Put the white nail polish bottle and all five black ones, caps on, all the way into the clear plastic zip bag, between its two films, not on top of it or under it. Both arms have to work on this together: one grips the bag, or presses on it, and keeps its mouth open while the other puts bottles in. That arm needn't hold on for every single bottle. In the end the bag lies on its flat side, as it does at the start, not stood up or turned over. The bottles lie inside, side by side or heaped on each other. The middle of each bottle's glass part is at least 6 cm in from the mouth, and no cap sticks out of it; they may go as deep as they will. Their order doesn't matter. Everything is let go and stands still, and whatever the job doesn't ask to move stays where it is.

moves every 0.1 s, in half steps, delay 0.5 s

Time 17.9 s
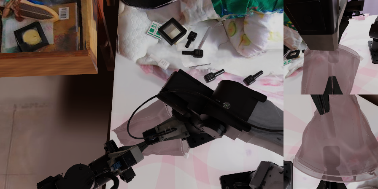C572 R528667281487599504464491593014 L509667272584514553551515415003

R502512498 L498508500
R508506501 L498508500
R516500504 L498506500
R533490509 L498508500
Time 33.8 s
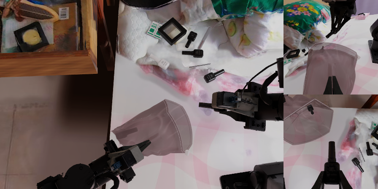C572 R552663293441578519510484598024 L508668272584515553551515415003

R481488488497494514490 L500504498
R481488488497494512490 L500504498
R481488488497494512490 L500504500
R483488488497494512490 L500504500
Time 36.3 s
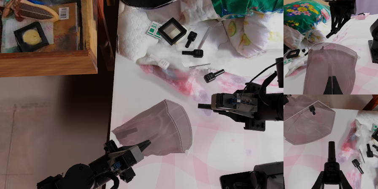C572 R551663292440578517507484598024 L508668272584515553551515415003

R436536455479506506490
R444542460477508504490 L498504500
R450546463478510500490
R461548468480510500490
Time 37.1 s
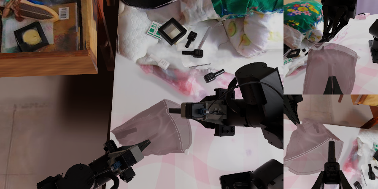C572 R532663289434573518502478597024 L508668272583515554552515416003

R494524479486498503490 L503502494
R496524479486496503515 L503502494
R496522479488496501515 L505502494
R496522479488496501512 L505502494
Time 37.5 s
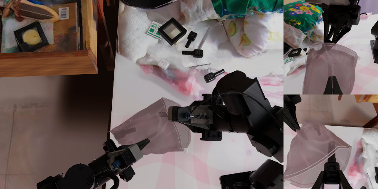C572 R527666287435573519506480598024 L508668273582515555553515417003

R498524478486496501500 L505502494
R498524478486496501500 L503500494
R498524478486496501500 L503500494
R506522481486496501500 L503500494
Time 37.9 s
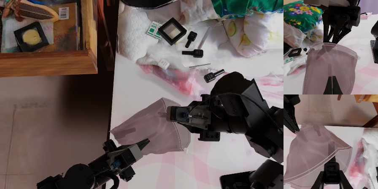C572 R526666287435573520507480598031 L508668273582515555553515417003

R512518483488496501500 L502500496
R528510487488496501500 L502500496
R543502492488494501500 L502500496
R550486501491494505500 L505500494
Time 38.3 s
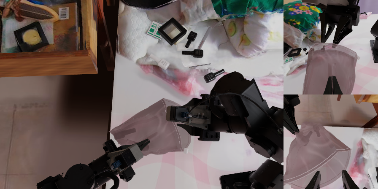C572 R526666287435573520507480598038 L508668273582515555553515416003

R549468511497492512500 L505500494
R536460526500496516500 L503500494
R525464535500500518500 L502500496
R507480549496508518507 L502500496
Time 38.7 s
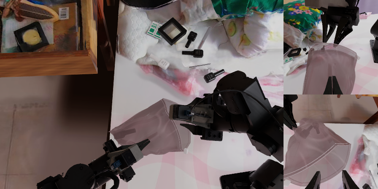C572 R530668288437576519510484598038 L508668273582515555553515416003

R496496560492516517507 L502500496
R488500539492510515500 L504498496
R482506540488514517507 L505498494
R475512552488520517507 L505498494
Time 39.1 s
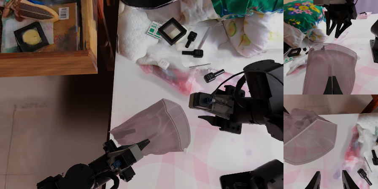C572 R540666293439576521516486598038 L508668273582515555553515416003

R475518550486522517500 L502498496
R473530547482524514500 L502498496
R469538549482524514500 L502498496
R465548545481522512500 L504498496
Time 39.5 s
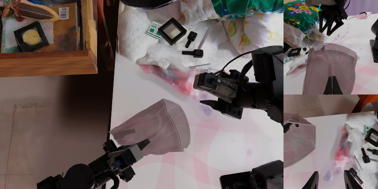C572 R541665303438574527524485596046 L508669273582516555553515416003

R464556540479522510500 L504498496
R460558540481520510500 L504496496
R462558536481520508500 L504496496
R460560534481518508500 L504496496
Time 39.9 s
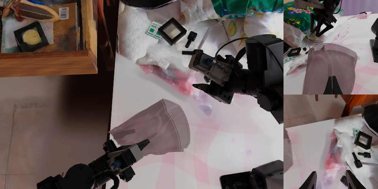C572 R538666316437569536536485592050 L508669273582516555553515416003

R460554534485518508500 L504496496
R462546532487514509500 L504496496
R471532523487512507500 L504496496
R476526518489508507500 L504496496
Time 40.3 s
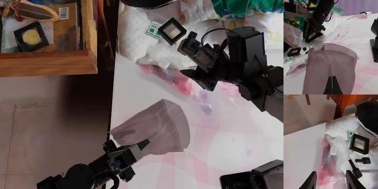C572 R532673326438567542547488588050 L508669273582516555553515416003

R476524514493506507500 L504496496
R477524510493504507500 L505496494
R477524504491502505500 L504496496
R480522502491500505500 L504496496
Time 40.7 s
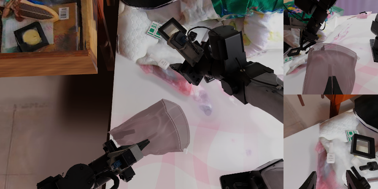C572 R527681333441567545555492583050 L508669273582516555553515416003

R480518502493500505500 L504496496
R482518500493500505500 L504496496
R484522496493500505500 L502494496
R486520497493498505500 L502494496
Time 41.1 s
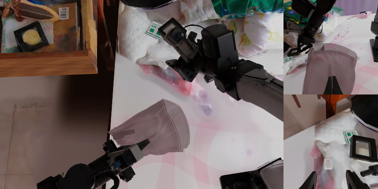C572 R524684337443567547559494581050 L508669273582516554552515416003

R487516493494498503500 L502494496
R489514489492496503500 L502494496
R489510489494496503500 L504494496
R489510489493496505500 L504494496
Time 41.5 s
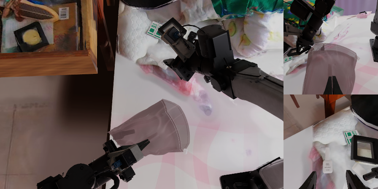C572 R523687339443567548560494580050 L508669273582516554552515416003

R489510489493496505500 L502494498
R489510489494496503500 L502494498
R489512489492496503500 L504494496
R489512489494496503500 L504494496
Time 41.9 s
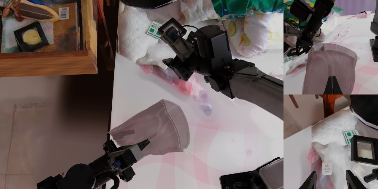C572 R523688339443567548561494579050 L508669273582516554552515416003

R489510489494496503500 L504494496
R489512487494496503500 L502494498
R489510487494496503500 L502494498
R489510487491496505500 L504494496
R489510489491496505500 L504494496
R489510487493496505500 L504494496
R489510487493496505500 L504494496
R489512487492496503500 L504494496
R489512487492496503500 L502494498
R489512487492494503500 L502494498
R489512487492496503500 L504494498
R489512487492496503500 L504494496
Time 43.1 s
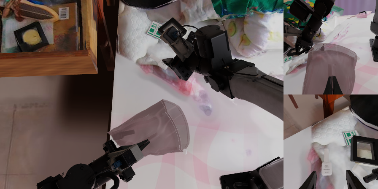C572 R523687339444567549561494579050 L508669273582516554552515416004

R489512487492496503500 L504492496
R489512487492496503500 L504494498
R489512487492494503500 L502492498
R491510487494496503500 L504492498
R493504491496496504500 L504492496
R493502491496496504500 L504492496
R493502491496496504500 L504492498
R491508493496496504500 L502492498
R489514493496496504500 L504492498
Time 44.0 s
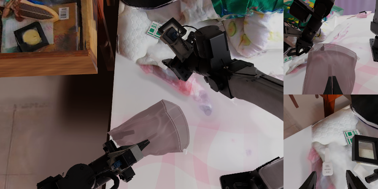C572 R522688339444567548561495579050 L508669273582516554552515416004

R485528492496494504500 L504492498
R483536492496494504500 L504492498
R485548490492496501500 L504492496
R487556487490496499500 L504492496
R493556487490496499500 L504492496
R497550488490496499500 L504492498
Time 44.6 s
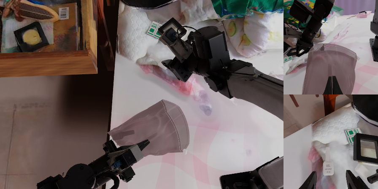C572 R522690339444568547561495579050 L508669273582517554552515416004

R499542488492498499500 L502492498
R499536490494498499500 L502492498
R501528490494498499500 L504492498
R501524488494498499500 L504492496
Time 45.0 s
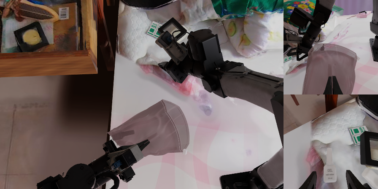C572 R520696339443569545560497580050 L508669273582517554552515416004

R501516490 L504492496
R499512490 L504492498
R499510492496498502460 L504492498
R499510492496498502460 L504492498
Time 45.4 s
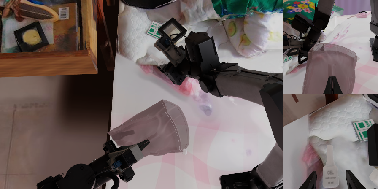C572 R520702339444571544560498580050 L508669273582517554552515416003

R499510492498498502471 L504492498
R499508492498498502476 L504492498
R501510490496498502476 L504492498
R501510490496498502476 L504492498
